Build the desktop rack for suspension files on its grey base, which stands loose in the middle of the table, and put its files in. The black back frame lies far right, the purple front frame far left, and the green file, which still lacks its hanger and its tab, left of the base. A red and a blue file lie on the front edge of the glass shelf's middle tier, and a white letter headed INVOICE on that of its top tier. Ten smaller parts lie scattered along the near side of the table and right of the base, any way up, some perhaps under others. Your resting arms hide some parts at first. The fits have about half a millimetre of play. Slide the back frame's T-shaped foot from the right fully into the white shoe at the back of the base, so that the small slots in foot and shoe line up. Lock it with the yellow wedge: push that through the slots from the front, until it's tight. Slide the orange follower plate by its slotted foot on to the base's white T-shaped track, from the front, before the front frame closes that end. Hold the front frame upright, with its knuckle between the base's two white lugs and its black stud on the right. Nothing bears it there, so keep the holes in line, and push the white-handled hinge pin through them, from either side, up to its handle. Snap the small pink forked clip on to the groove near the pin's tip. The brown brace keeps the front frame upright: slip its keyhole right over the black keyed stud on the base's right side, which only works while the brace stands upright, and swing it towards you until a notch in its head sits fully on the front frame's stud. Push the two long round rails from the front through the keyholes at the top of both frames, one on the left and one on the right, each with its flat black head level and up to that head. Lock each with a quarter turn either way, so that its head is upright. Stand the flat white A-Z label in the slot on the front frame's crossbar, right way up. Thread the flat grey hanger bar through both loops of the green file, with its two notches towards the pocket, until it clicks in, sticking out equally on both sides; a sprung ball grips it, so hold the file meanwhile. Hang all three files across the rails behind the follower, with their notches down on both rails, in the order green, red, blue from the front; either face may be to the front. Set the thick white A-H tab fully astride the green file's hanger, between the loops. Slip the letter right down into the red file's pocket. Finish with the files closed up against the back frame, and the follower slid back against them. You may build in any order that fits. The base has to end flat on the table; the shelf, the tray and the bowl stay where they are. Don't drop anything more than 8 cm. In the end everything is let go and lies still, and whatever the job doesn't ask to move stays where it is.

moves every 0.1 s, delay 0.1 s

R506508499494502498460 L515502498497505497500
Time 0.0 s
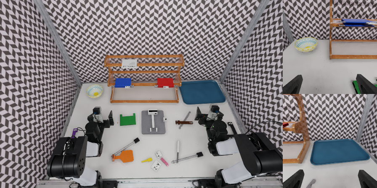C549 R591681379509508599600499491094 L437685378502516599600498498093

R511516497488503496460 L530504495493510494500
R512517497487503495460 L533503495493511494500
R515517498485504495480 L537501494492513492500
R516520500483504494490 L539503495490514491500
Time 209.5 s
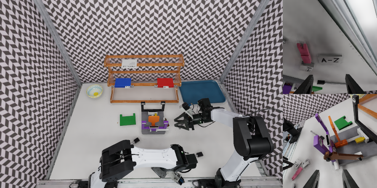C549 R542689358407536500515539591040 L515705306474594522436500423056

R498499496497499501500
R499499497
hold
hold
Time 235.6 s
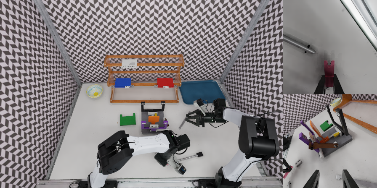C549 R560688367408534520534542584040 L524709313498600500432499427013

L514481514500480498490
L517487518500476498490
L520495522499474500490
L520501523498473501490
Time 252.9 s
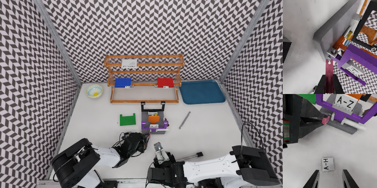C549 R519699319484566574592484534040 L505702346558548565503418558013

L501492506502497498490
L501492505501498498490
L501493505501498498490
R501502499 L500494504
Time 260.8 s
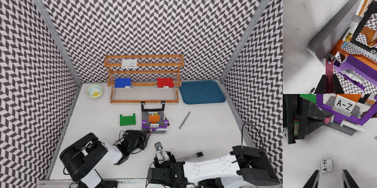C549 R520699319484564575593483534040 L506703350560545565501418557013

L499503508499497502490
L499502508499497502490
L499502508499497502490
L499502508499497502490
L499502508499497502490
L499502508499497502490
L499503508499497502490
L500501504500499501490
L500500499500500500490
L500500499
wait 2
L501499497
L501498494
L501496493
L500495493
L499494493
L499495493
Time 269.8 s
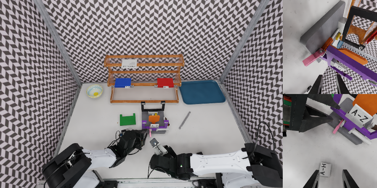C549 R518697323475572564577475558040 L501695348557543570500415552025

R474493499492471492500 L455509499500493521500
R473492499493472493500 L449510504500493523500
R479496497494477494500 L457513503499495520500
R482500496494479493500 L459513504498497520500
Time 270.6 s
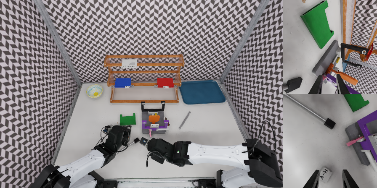C549 R510695325466583544544472585040 L477693355532553578519415550025

R485502497494484495500 L472502508498502513500
R483502499494482494500 L463500514498500514500
R485502498495486496500 L474500509498501511500
R485502498494485495500 L477501509497503512500
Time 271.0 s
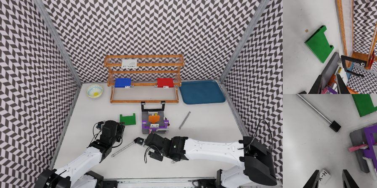C549 R507695326465586537531473591040 L466692360523556579527418550025

R485502498494484495500 L474503511496503513500
R484502500493482494500 L466504515496501514500
R487502498494486496500 L476503510497502511500
R487503497494485495500 L478504510496503511500
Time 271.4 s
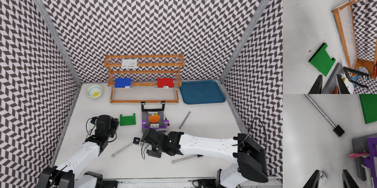C549 R504695328466589531518474595040 L456692366515560579535422552025

R486504497493484495500 L475504513495503512500
R483504500493482494500 L467503518495501514500
R487504499494486496500 L476502512496501511500
R487505498493484495500 L477506511495502514500
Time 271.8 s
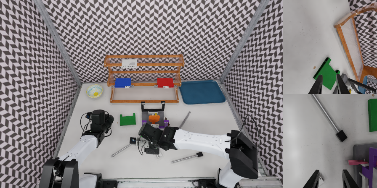C549 R501695329468592524505477597040 L446692372508563577543428555025

R486506498492482493500 L474511512493501516500
R484505500492482494500 L473511514492500516500
R483508501491480492500 L481508507494499512500
R484510500490477491500 L491503500496500508500
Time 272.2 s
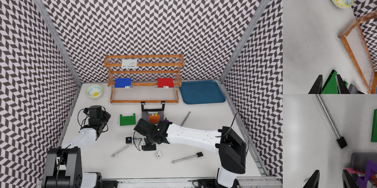C549 R497695331470594516490480597040 L439694377500567574552437558025

R481512504489475490500 L495502496497500505500
R483515505489474489500 L497502495497499503500
R487518505488475489500 L497501496498499502500
R491519504489477490500 L497501496
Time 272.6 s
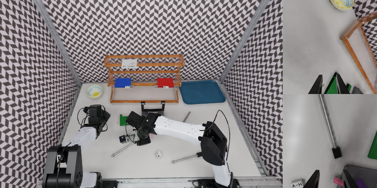C549 R489696337476597507469485594040 L437695377498568573555440558025

R497518500489482491500 L498500497
R502517498490486493500 L499499498
R504516497491490495500
R504515498492493496500 L500497500
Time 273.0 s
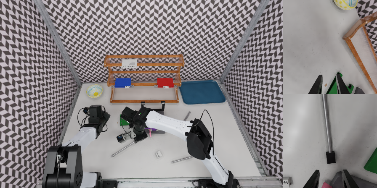C549 R486700341483598500454492588040 L437696376496570572555442560025

R502514498493495497500 L501497501
R500514499493496498500 L501497501
R499514498493496499500 L501497501
R499514499493496499500
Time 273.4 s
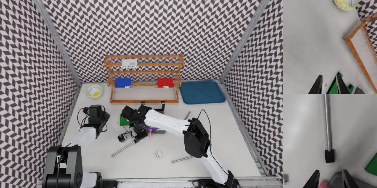C549 R487702343485599498450494587040 L437695376496570572555442560025

R499513498493497499500
R499511496493497499500
R499510494493498499500
R499509492493498499500
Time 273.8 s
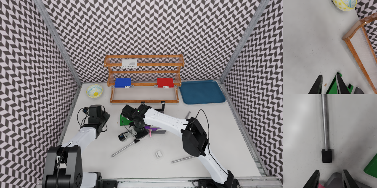C549 R487703345486599498449495586040 L437695376496569572555441560025

R499509492494499499500
R499509492494499500500
R499509492494499500500
R499508493494499500500
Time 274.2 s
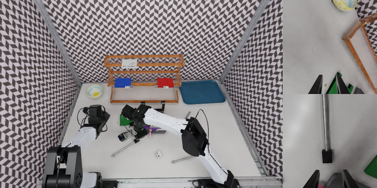C549 R487704344486599496448496585040 L437695376496569572555441560025

R500506495496499499500
R500502497
hold
R499497500
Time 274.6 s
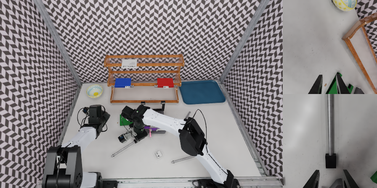C549 R487706343487599492447500585040 L437695376496569572555441560025

R499497501
R499498501
hold
hold
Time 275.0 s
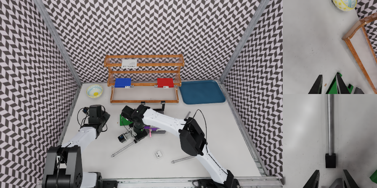C549 R487706343487599492447500585040 L437695376496569572555441560025

hold
R500506500
R500512500500501500500
R501516500
R501518500
R500515500
R499514501
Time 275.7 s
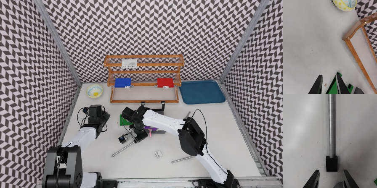C549 R487709343487599491447501585040 L437695376496569572555441560025

R499514500
R500513500
R500512500
R500512500
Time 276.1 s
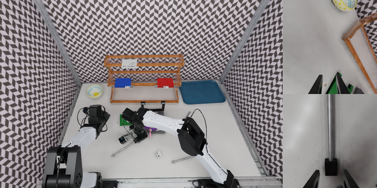C549 R487711343486599492447500585040 L437695376496569572555441560025

R501512499
R501512499
R501511499
R501510499
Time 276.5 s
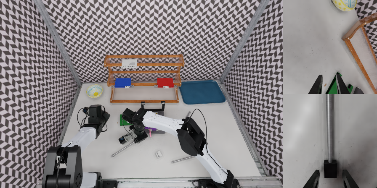C549 R487711343486599492447499585040 L437695376496569572555441560025

R502510499
R502510499
R502510499
R502508499
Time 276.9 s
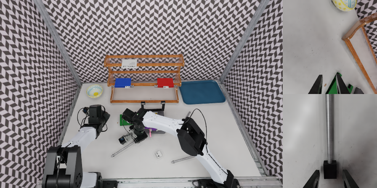C549 R487712343486599492447499585040 L437695376496569572555441560025

R501506499
R500503500
hold
hold
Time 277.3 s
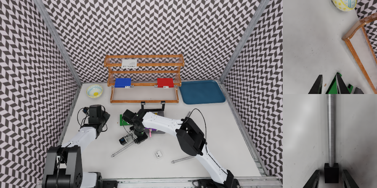C549 R487714343487599492447500585040 L437695376496569572555441560025

hold
hold
R500499500499500501460
R500499500499500501460
R500499501500500501480
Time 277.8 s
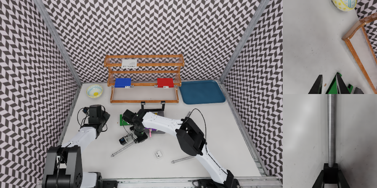C549 R487714342487599491448500585021 L437695376496569572555441560025

R500499500500500500480
R500499500500500500480
R500495499
R501490499
R501480499
R501471500
R497468498501504500490
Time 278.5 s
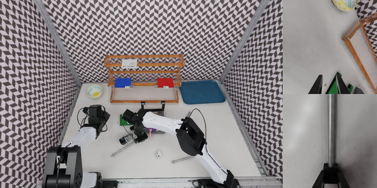C549 R487713343487599491448501585021 L437695376496569572555441559025

R496471495500508499490
R498473490500514497490
R499472488500518496490
R501471482500521495490
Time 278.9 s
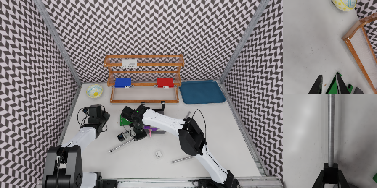C549 R486707343486599492456502590021 L437695376496569572555441559025

R503468478501524495490
R507465476502526495490 L514497495503507501500
R509459476504527497490 L527492489506515501500
R509462483504520499490 L525493488506514502500
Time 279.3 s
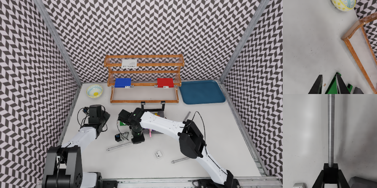C549 R486704336491599492477506597021 L438694376498568573556440557025

R512463482505521499490 L528495484506517502500
R514467480504523499490 L531498482506519503500
R519468473504525498490 L538499477506523504500
R520465469505526499490 L542497476507525504500
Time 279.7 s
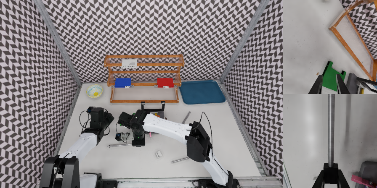C549 R490697330493600494499506600021 L447690372510562578565437542025

R522464468506527499490 L542496477508525504500
R523466470506528500490 L541497476508525504500
R525469471506529500490 L541498475508525505500
R527472472506530500490 L540497475508525505500
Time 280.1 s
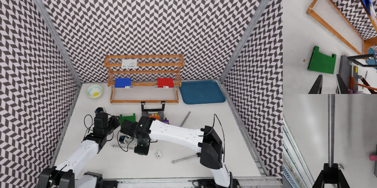C549 R496691319495600497523504597021 L461687366528556578574435519025

R528474473507530500490 L540497476509525504500
R529475474507530501490 L540497476509525504500
R530477476507529501490 L540497475509525504500
R531478478507530501490 L541496475509525504500
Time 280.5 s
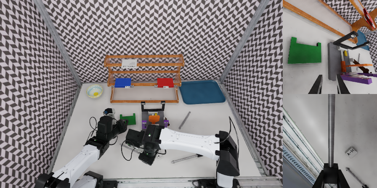C549 R505686309497600500548502587021 L474684359546550574577437494025

R530480481507530502490 L540496475509525504500
R531483483508530502490 L539497474509525504500
R531485487508529502490 L539497474509525504500
R530486490508529502490 L539497474510525504500
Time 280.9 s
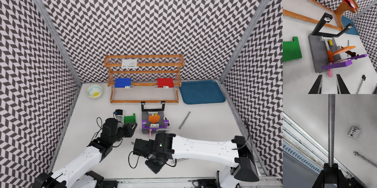C549 R514683301498600503570499571021 L488681353562545564574440470025

R528488495508529503490 L539498475509525504500
R527490499509529503490 L539498476509525504500
R525492505509529504490 L527497484507517503500
R522494510509529505490 L515495492506510501500
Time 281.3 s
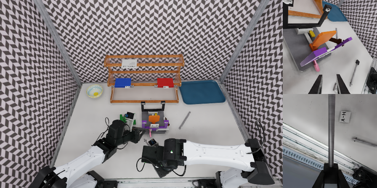C549 R521682297499600506587498549021 L500681344575544549566445449025

R518496516510529507490 L505496498504505501500
R513497521510529508490 L502498500503503501500
R512497524510525507490 L502498500502502500500
R511497526509521505490
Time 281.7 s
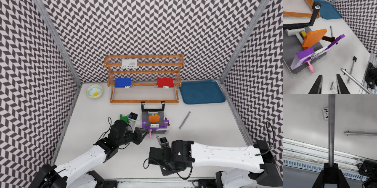C549 R527684299499600509597498524021 L502680343577543546563447444025

R511497523509517503490
R510496520508513502490
R509495517508510502490
R507494517508506502490
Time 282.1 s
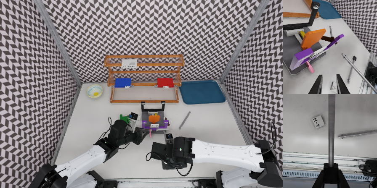C549 R530685303501599511600499507021 L503680343578543546563448442025

R505493517508504502490
R504493518507502502490
R504493518507501502490
R503493516507500502490
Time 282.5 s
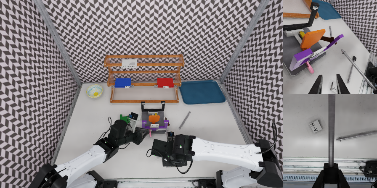C549 R530686306501599512600499502021 L503680343578543546562448442025

R503493512507498501490
R503493509507498501490
R503493509507498501490
R503493509507499501490
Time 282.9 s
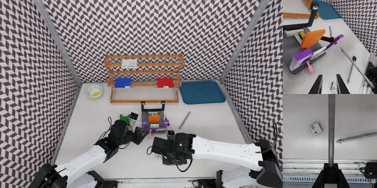C549 R530686307500599512600500501021 L503680343578543546562448442025

R503493509507499501490
R503494507506499500490
R503495505504499500490
R502498503
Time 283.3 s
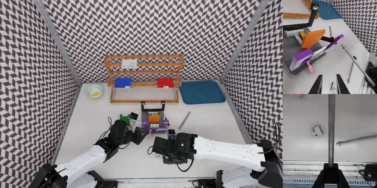C549 R531685309500599516600500502021 L503680343578543546563448442025

R501499501
hold
hold
hold
